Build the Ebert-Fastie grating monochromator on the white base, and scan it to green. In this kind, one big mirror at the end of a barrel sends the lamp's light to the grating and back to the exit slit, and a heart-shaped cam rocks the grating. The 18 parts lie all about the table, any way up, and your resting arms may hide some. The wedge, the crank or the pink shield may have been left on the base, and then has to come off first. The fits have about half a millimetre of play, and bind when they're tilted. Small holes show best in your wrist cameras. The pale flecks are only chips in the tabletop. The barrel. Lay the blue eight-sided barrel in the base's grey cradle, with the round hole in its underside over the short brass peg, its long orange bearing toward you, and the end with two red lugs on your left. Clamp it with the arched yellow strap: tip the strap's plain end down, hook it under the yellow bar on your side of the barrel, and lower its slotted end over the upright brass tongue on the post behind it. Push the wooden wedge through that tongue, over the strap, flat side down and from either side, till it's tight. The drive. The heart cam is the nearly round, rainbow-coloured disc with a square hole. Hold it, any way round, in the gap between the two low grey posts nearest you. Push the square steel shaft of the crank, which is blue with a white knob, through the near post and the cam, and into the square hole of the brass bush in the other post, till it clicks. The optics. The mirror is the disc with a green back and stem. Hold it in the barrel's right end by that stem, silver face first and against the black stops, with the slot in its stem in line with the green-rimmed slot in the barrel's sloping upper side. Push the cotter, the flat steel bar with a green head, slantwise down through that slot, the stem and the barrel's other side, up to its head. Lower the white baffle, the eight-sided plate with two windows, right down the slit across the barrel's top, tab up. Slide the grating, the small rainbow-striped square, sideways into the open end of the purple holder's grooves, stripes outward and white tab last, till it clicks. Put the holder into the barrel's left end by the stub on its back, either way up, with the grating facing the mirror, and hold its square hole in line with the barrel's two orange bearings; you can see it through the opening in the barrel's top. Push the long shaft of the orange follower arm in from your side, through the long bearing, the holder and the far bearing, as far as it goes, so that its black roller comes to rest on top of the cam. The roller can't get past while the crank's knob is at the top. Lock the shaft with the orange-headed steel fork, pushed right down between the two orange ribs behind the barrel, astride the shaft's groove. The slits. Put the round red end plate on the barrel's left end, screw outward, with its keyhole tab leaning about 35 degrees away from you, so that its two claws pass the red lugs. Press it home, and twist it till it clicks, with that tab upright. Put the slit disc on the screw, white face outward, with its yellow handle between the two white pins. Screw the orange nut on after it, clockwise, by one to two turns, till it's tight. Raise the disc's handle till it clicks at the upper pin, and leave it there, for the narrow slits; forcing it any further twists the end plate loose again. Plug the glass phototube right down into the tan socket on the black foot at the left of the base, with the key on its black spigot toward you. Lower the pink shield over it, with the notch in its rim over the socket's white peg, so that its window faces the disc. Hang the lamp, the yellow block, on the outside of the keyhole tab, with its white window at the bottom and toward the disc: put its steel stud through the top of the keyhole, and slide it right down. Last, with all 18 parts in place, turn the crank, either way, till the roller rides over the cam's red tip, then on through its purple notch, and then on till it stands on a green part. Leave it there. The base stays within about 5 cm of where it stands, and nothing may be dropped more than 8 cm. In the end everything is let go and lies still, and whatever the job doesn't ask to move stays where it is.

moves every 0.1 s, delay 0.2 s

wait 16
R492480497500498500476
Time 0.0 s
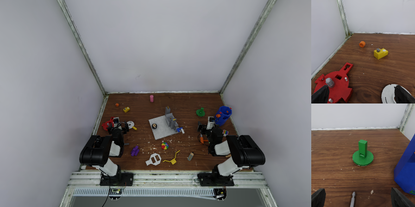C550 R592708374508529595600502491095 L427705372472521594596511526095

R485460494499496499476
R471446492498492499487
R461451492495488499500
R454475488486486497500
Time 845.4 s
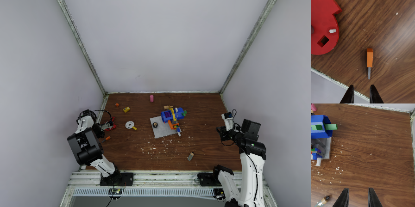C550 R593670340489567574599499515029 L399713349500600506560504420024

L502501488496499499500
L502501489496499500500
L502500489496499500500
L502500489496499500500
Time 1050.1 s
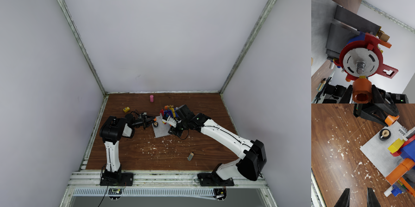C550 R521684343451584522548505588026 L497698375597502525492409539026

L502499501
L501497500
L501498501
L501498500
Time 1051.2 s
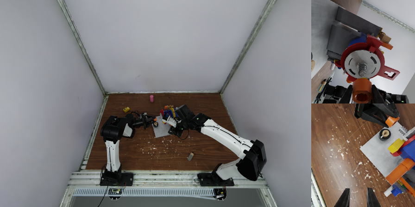C550 R521684343451584522548505588026 L498699376597501525491408539026

hold
hold
hold
L503501502
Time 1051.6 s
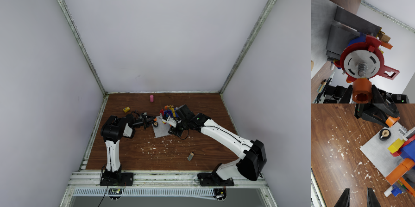C550 R521684343451584522548505588026 L498699376597501525491408538026

L506500502501500500490
L508500503
L508500504502499500490
L505500504
L502500503
hold
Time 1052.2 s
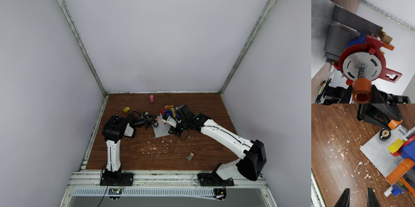C550 R521684343451584522548505588026 L501699376597501525491408538026

hold
L501499501
L503499501
L504499501
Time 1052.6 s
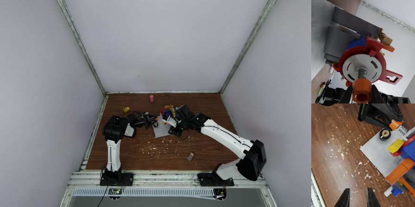C550 R521684343451584522548505588026 L501699377597501525491408538026

L505499502
L505500502
L504501503
L505501502
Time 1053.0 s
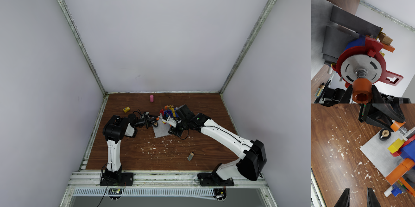C550 R521684343451584522548505588026 L502699377597500525490408537026

L506501502
L506500502
L505500502
L505501502
L505501502
L505501502
L505501502
L505500502
L505501501
L505500501
L505500501
L505500501
L505500501
L505500501
L503502501
L501504501
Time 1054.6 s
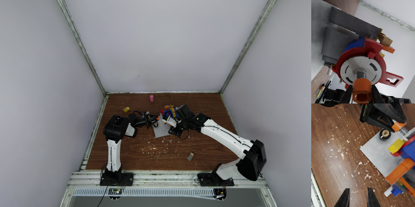C550 R521684343451584522548505588026 L503699377597500526490407536026

L501504501
L502505501
L502506501
L500504500
L497506500
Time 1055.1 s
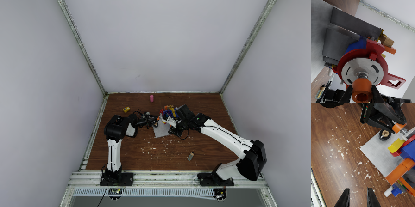C550 R521684343451584522548505588026 L503700378597500525490407536026

L496506499
L496506499
L496506499
L497505500
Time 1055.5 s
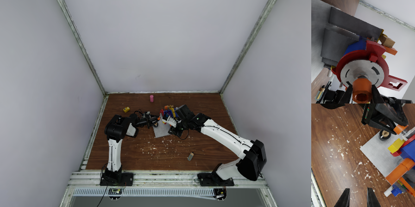C550 R521684343451584522548505588026 L504700378597499525490407535026

L499504500
L499502500
L499499499
L498499499
L498499499
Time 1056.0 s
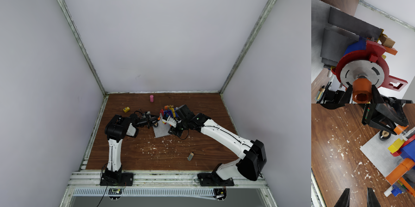C550 R521684343451584522548505588026 L505700378597499525490407535026

L498499499
L498499499
L498499499
L498500499
L498500499
L498499499
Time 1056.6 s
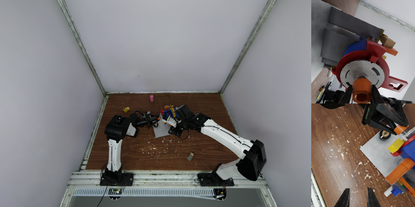C550 R521684343451584522548505588026 L505700378597500525491407536026

L498500499
L498500499
L498500499
L498500499
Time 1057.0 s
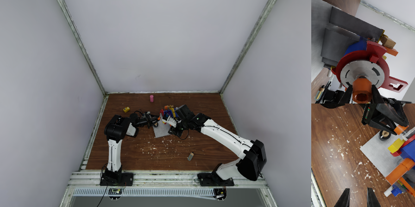C550 R521684343451584522548505588026 L505700378597501525491407537026

L498499499
L498500499
L498500498
L499499499518499505490
L499499500536498509490
L499499500551498513490
L499499500559498515490
L499499501564498516490
L499499501566498517490
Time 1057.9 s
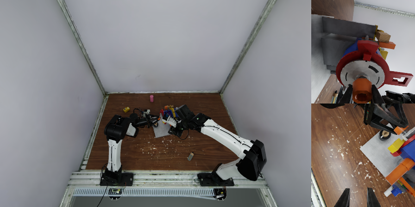C550 R521684343451584522548505588026 L505700378597501526499400508026

L499499501567498517490
L499499501568498517490
L499499501569498517490
L500499501569499517490
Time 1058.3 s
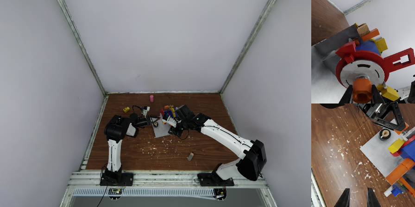C550 R521684343451584522548505588026 L505701378596501526514414450026

L500499501569499517490
L500499501569499517490
L500499501570499517490
L500499501570500517490
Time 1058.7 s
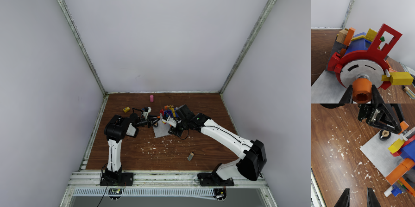C550 R521684343451584522548505588026 L504701379596500527525463411026

L500499501569500517490
L500498501569500517490
L501499501569500517490
L501498501569501517490
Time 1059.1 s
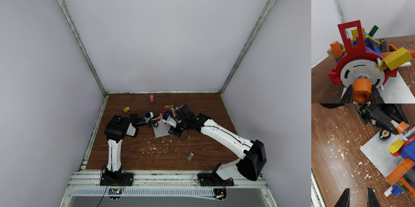C550 R521684343451584522548505588026 L504701379596500527526528408026

L501498501569501517490
L501498501568501517490
L501499500568501517490
L501498500567501517490
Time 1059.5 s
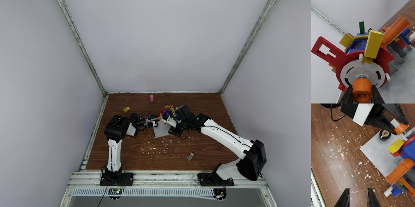C550 R521684343451584522548505588026 L504701380596499527516581444026

L501498500567501518490
L501498500567501518490
L501498499551501513490
L501498499536502509490
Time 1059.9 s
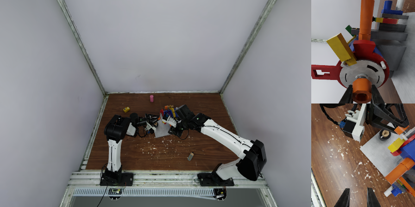C550 R521684343451584522548505588026 L504700381596500527500600500026

L500498499525502505490
L500498499518502504490
L501498499515502503490
L501499499514502503490
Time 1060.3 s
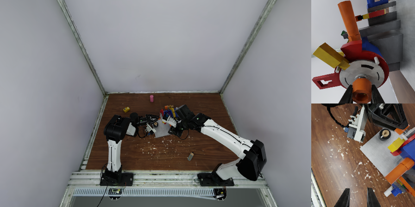C550 R521684343451584522548505588026 L504700381596500527493597524026

L501499499514502502490
L500498500514502502490
L500498499513502502490
L501498499513502502490
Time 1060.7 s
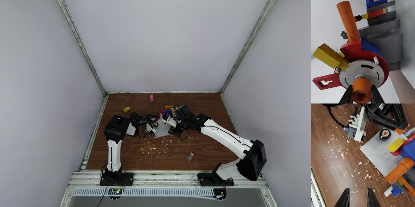C550 R521684343451584522548505588026 L504700381596501526492596526026

L501499499513502502490
L501498499513502502490
L500498499513502502490
L500499500506501501514
L499499500500500500507
hold
L499499500497500499500
L499498499
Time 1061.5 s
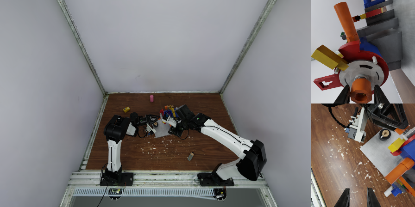C550 R521684343451584522548505588026 L504700381596501526491595529035

L499498499
L499497499
L499498499
L499498499
L499497499
L499498499
L500498499
L500498499
L499497499
L499497499
L499498499498501499515
L499497499498501499515
L499497499498501499509
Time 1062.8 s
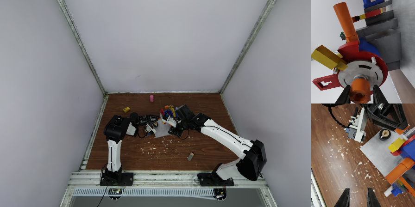C550 R521684343451584522548505588026 L504700381596501526491596528036

L500497499
L500496499
L500496499
L499496499
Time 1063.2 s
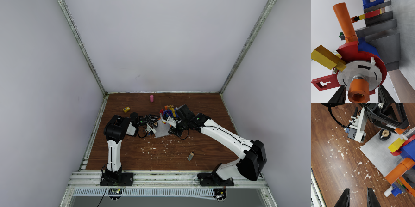C550 R521684343451584522548505588026 L504701381596502526491596527048

L500496499
L500496499
L500496499
L499496500
L499496500
L500496499
L500496499
L500496499
L500496499
L500496499
L500496499
L500496499
L500496499482502493500
L499496499465503488500
L499497500451502484500
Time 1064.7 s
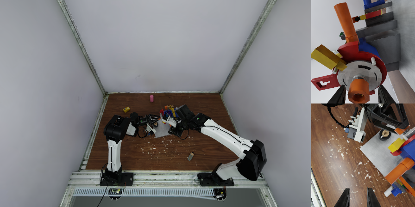C550 R521684343451584522548505588026 L504701381597502526492597524048

L499499501444501483500
L499501502440501483500
L499503503437501484500
L499505503436501484500
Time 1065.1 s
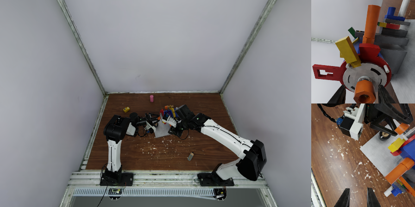C550 R521684343451584522548505588026 L504699380597499524506598481048

L499506503435501484500
L498506503435500484500
L498506503435500484500
L498506503453500489500
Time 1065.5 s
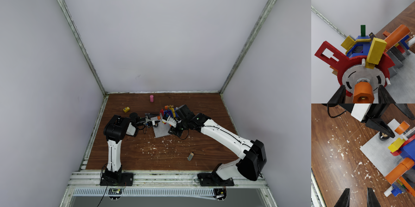C550 R521684343451584522548505588026 L504699379597499524519568429048

L499506503471500493500
L499506503485500497500
L499506503492499498500
L498506503496499499500
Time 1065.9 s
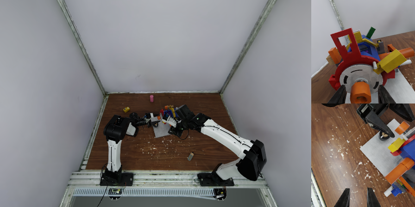C550 R521684343451584522548505588026 L505700379597499525524528407048

L498506503
L499506503
L499506503
L498506503
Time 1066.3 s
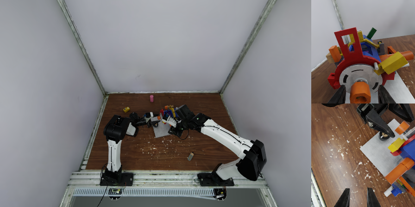C550 R521684343451584522548505588026 L505700379597499525524522406048

L498506503
L499506503
L499506503
L498506503
L498506503501499501470
L499506503501499501470
L499506503501499501484
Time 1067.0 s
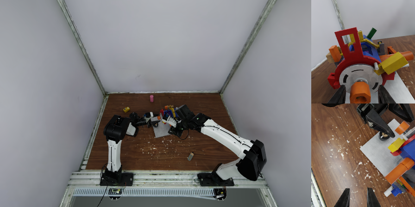C550 R521684343451584522548505588026 L505700379597499525524522405041

L499506502501500501492
L499506502501500501492
L499506502501500501492
L499506502
L499506502
L499506502
L499506502
L499505502
L499505501
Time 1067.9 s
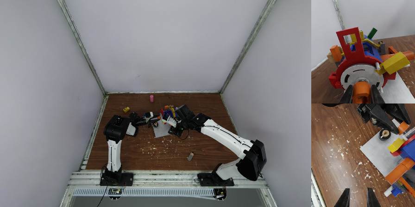C550 R521684343451584522548505588026 L504700379597499525524522406027

L499505501
L499505501
L499505501
L499505501
L499505501
L499505501
L499505501
L500505501
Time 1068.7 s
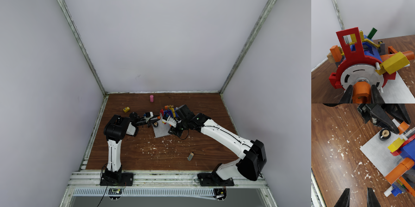C550 R521684343451584522548505588026 L504700379597499524524522406027

L500505501
L500505500
L500505500486500497490
L501505500471500494490
